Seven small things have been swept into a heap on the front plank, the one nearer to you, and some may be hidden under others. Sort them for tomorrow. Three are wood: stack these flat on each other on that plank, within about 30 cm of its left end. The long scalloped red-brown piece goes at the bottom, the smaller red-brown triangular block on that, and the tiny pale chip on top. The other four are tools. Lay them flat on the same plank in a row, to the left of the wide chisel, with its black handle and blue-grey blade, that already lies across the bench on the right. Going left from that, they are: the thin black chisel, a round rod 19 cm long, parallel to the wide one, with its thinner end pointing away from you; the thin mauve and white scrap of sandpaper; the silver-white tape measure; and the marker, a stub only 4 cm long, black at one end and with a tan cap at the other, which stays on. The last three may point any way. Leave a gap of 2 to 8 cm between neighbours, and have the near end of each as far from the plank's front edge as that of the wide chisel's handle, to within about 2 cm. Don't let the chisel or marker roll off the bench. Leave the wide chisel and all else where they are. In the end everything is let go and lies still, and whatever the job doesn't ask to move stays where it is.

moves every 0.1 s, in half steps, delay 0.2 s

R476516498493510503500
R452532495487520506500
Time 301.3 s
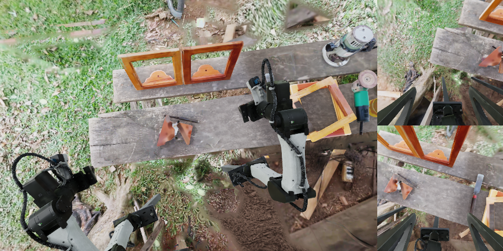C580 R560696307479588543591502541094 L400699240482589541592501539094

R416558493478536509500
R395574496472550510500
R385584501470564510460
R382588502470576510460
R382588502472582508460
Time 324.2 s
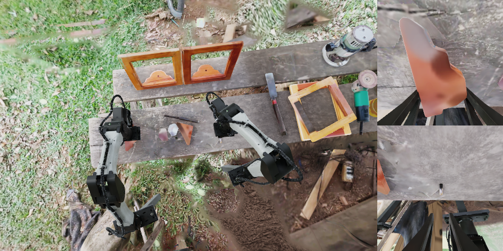C580 R542751283501598479599501512028 L428767284501600502599499510072

L485534490493496503490
L486534488493498503490
L486534488493498503490
L488530486492498501490
L489520490494498501490
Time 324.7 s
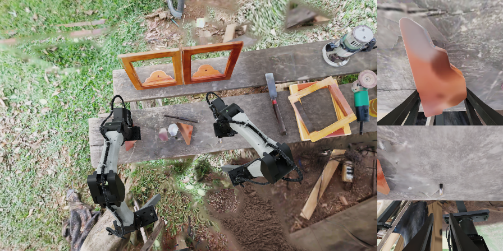C580 R542751283501598479599501512028 L428769284500600502599500511072

L493508495
L497502495
L499502496
L499502496
L499502496
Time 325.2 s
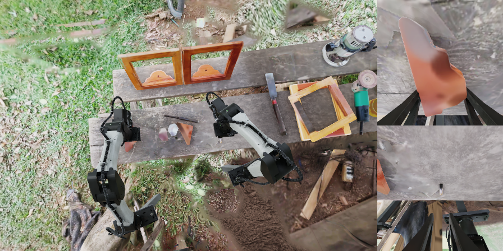C580 R542751283501598479599501512028 L427772283499600500599501512072

L499502496
L501502496
L501502496
L501502496
L501502496
L501502496
hold
R476502512503480507505 L501502496498500500521
R452504525506462515505 L501502496498500500521
R412508547514428524500 L500500498500500500515
R381508561519402533500 L502496502
R358510569527382536500 L504470503
R351510576531374537500 L503444505
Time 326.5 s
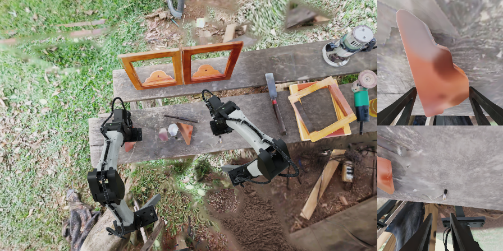C580 R536752287500598482595506529032 L426773282499600499599501512092

R353508573533372533500 L503408505
R358508571536374530500 L502372510
R380506558533390523500 L503364509506500499500
R398504547530408519500 L502370500
R433500528520438513500 L503400490
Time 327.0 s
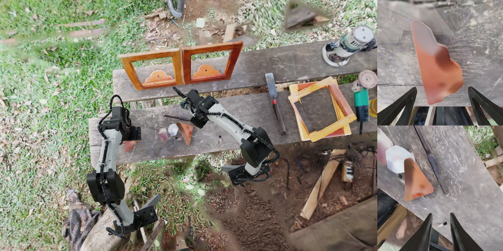C580 R512755301489599495551510585032 L426766283499600497599501512092

R459498514513460508500 L504424488
R475498506509476505500 L503442490
R479498503507484505500 L505446497508500499500
R480500501505488505500 L504446503510500500500
R480500501505490505500 L503446505512500500500
